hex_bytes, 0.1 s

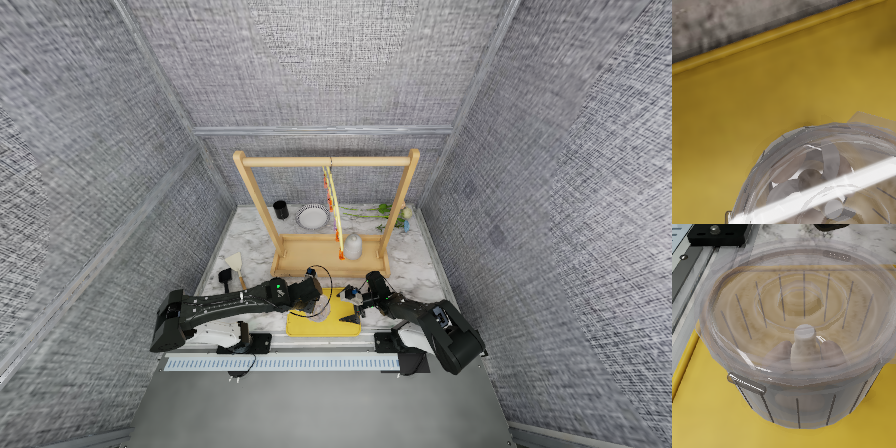R 14 825 241, -93 36 -12, -11 6 99, 92. L -107 778 254, 23 93 30, 94 -13 -32, 18. Camera 892, 0 77 63, 100 1 0

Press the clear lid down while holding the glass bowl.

7CB8088708198088040007ED83083E7B17A87CDE08
